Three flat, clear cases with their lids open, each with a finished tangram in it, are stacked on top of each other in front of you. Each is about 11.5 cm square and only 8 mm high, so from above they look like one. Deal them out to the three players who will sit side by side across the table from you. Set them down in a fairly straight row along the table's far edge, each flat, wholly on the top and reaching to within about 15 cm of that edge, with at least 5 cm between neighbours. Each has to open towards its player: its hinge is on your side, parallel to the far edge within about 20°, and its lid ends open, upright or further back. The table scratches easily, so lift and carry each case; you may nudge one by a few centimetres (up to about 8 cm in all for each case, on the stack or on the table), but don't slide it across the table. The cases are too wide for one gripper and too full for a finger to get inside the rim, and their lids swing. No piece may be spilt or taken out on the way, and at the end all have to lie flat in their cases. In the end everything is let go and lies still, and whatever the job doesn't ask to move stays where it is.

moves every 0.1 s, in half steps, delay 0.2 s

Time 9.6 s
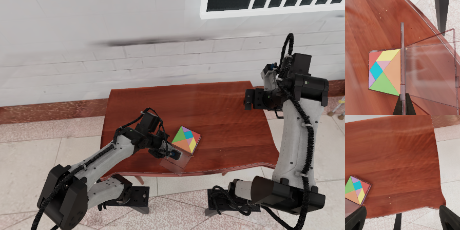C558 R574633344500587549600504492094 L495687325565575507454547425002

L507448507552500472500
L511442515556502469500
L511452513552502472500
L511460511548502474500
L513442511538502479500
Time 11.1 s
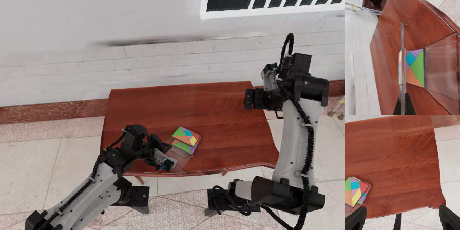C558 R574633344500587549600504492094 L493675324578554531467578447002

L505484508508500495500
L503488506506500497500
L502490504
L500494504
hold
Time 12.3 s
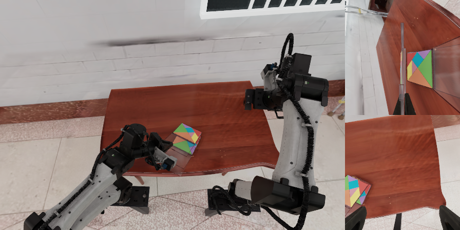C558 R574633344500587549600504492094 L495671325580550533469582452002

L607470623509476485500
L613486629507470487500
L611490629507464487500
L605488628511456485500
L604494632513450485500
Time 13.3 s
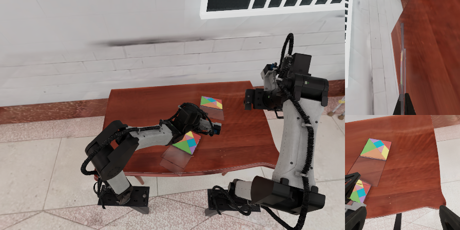C558 R574633344500587549600504492094 L536674365567544560485587454002

L568600572504452498500
L535598535486470501500
L509586507472484502500
L488558495466490501500
L485554493462492503500
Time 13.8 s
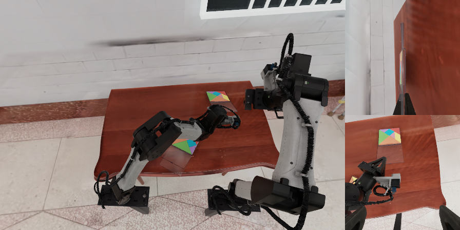C558 R574633344500587549600504492094 L554688379551541576496589455002

L485556491462494505500
L483556493462496505500
L480558498464496505500
L480558498464496505500
L482552504470494505500
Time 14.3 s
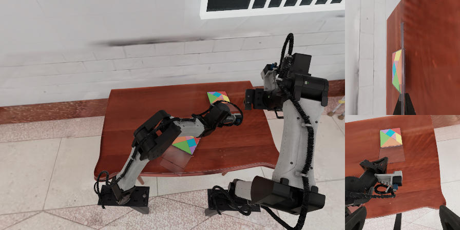C558 R574633344500587549600504492094 L555689379551549571499582443002

L485546507474494504500
L484550505478494504537
L482556500480496506537
L480564496481496510520
L479568492483496509500
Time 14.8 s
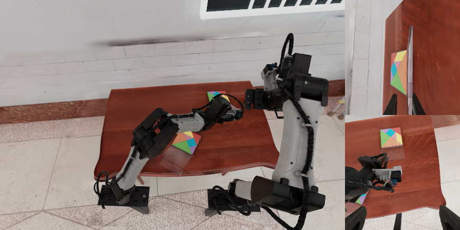C558 R574633344500587549600504492094 L556687381552553567502578437028

L479566494483496509500
L479566494483496509500
L479562494485496511500
L483548493489496509500
L490526495495498506500
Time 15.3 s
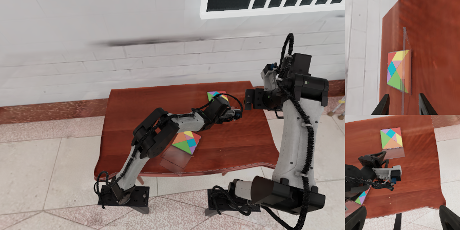C558 R574633344500587549600504492094 L555690381551556565502575434038

L496510496
L498504498
hold
hold
hold
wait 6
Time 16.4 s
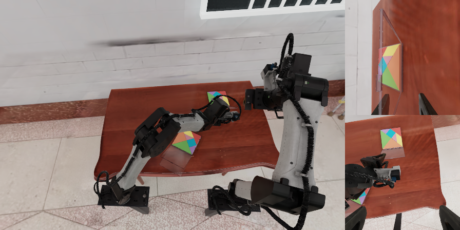C558 R574633344500587549600504492094 L553695381549560564500573431038

hold
hold
L486482477
L468464455498500500500
L456430431498500502507
L463372421504500496507
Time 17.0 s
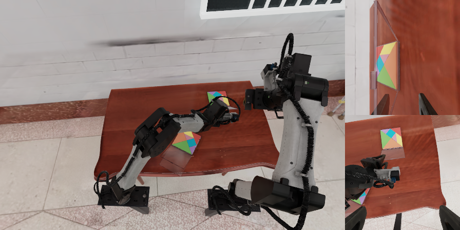C558 R574633344500587549600504492094 L551699379547563562498571430038

L469338400505500494508
L464346381502500498505
L443380368497500506500
L424410364493500515500
L404430366495500516500
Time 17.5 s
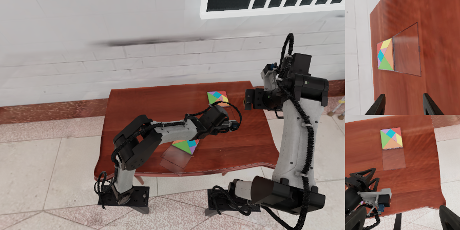C558 R574633344500587549600504492094 L545682359548564559494570429049

L395432370497502516500
L381440376499502514500
L374444384501502512500
L360460393503504514500
L351472402503504516500
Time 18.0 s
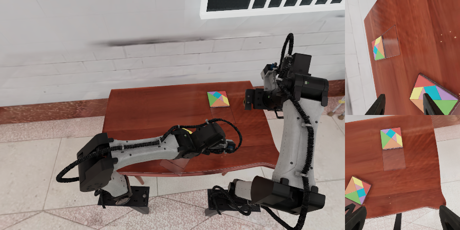C558 R574633344500587549600504492094 L530670332547570554482567428049

L342490415505506516500
L337502426507506515500
L334524442509508515500
L339536453511510515500
L365558467511516509500
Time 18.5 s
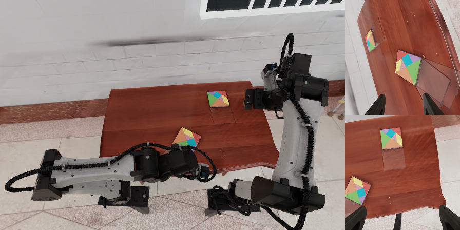C558 R574633344500587549600504492094 L505667311548572550471567432049

L391570475510522503500
L450560502510518497500
L500538522509518493500
L512530541506502497500
L508526545502494498500
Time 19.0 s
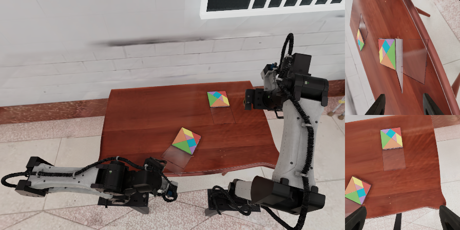C558 R574633344500587549600504492094 L485680304553571547461569439049

L510508525
L515496509501504494500
L518488498503510492500
L514488497501508492500
L510490497501506494500
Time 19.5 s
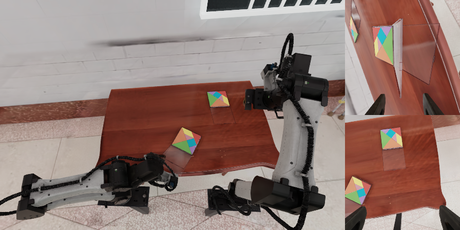C558 R574633344500587549600504492094 L484686312548572551463569437049

L508490497501506494500
L506490497501504494500
L504490500
L502494500
hold
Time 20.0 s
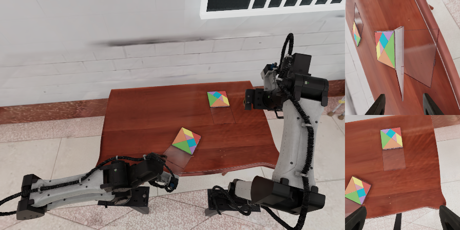C558 R574633344500587549600504492094 L485685311551571549463570439049

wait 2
L509500491500500496500
L521502482501502494500
L531506489499508494500
L535512505499508494500
L537514531
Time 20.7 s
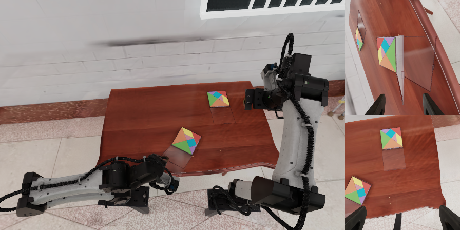C558 R574633344500587549600504492094 L488685309555569547461571441049

L544512540502508496500
L544516550502506498500
L541520559502504500500
L526522542498502502500
L510522527496498504500
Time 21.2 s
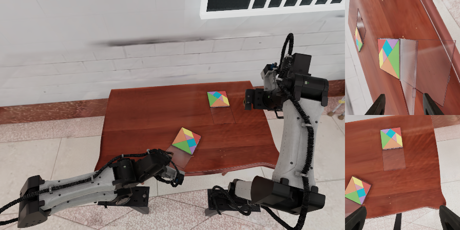C558 R574633344500587549600504492094 L492688317553570548463570439049

L505512510498500502460
L504506504498502500460
L502506500498502502476
L500508500
L500508498
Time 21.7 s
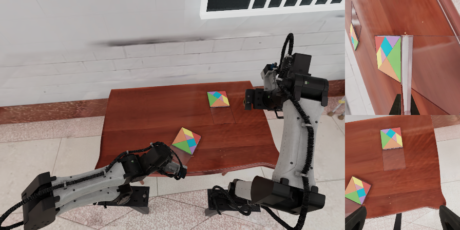C558 R574633344500587549600504492094 L494691321551571548462569438007

L500508498
L500506498
L500504498
L496492502508498497500
L495478506520494494500
L495466508529494487500
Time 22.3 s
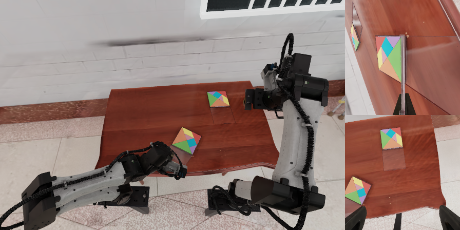C558 R574633344500587549600504492094 L494691322551571548462569439002

L497452510539494483500
L497450512540494480500
L497454514539496483500
L499438514529496484500
L505416514521494484500
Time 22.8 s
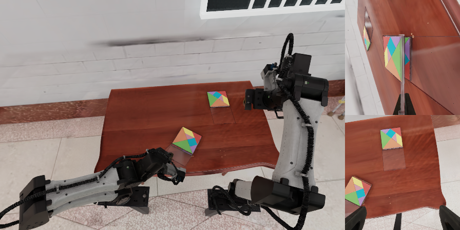C558 R574633344500587549600504492094 L493689320556562555465578449002

L509420513515494487500
L509432511511494489500
L503450512511494491500
L499462510509494493500
L501462510509494491500
